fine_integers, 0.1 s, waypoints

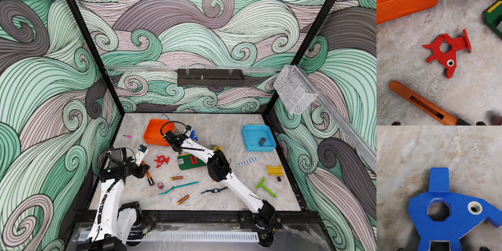R 476 54 21, 72 -35 -60, -45 -89 -3, 61. L 228 286 137, 57 -28 -78, -47 -88 -2, 61. Camera -135 54 887, 65 0 -76, 1 -100 1
47585,5391,2125,25809,-6374,12926,6123,22791,28634,13725,27494,-6896,9831,6148

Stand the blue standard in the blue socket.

47888,5395,1457,25623,-6403,13069,6058,22777,28613,13746,27476,-6881,9840,6128
